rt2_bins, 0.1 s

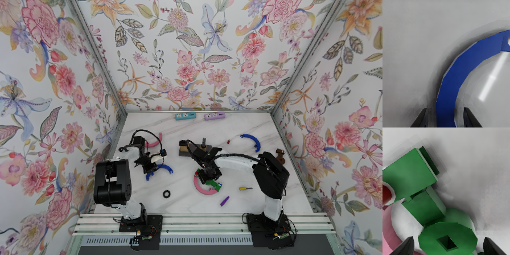R 210 -31 28, -2 0 -100, 43 -91 -1, 69. L 287 276 25, 14 -32 -94, -90 -44 1, 34. Camera -128 70 892, 63 -1 -77, -1 -100 0

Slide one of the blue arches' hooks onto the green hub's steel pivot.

0 128 128 127 128 128 128 69 128 128 127 128 128 128 165
